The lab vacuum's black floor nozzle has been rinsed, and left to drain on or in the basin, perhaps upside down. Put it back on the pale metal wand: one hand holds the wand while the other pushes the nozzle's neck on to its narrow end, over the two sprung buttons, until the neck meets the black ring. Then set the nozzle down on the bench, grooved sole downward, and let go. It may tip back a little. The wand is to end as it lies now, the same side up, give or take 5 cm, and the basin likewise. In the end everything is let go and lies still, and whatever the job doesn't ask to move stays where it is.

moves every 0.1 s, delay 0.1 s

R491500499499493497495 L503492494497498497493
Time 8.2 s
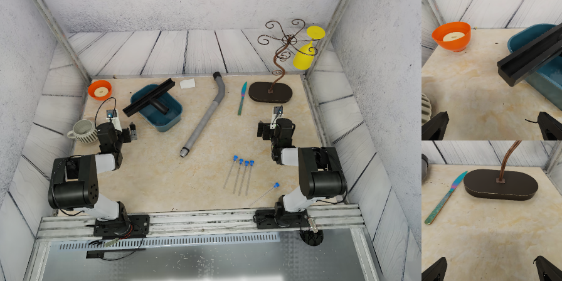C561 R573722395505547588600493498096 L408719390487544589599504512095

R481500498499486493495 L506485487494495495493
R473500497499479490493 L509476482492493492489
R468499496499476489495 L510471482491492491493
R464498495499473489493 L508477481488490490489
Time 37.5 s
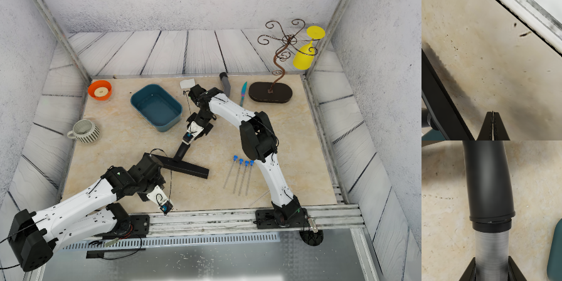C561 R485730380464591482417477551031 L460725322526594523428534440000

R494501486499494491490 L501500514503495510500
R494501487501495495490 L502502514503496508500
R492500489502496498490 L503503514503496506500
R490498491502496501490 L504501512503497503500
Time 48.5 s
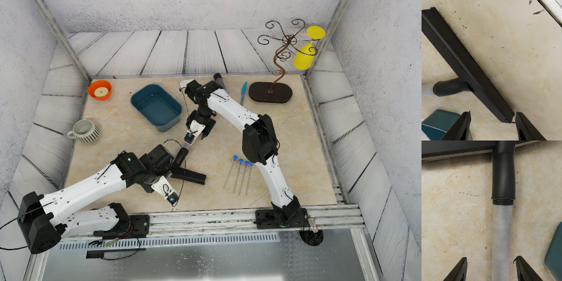C561 R491718375474595485412483545053 L460715327511596526428525435047

R500503500
R500503501
R500503501
R500503501
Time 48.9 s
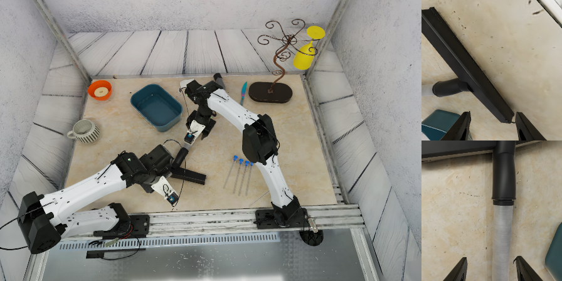C561 R491719375474595485412483545053 L460715326511596525428525435047

R500503501
R499502501
R499502501
R499502501
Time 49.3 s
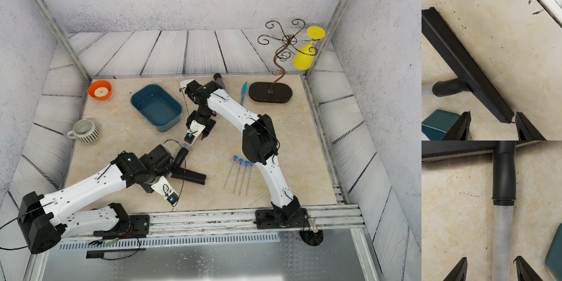C561 R491719375474595485412484545053 L460715326511596525428525435047

R499502501
R499502501
R500502500
hold
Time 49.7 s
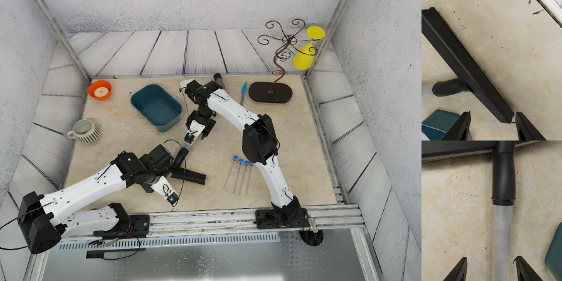C561 R491719375474595485412483545053 L460715326511596525428525435047

done
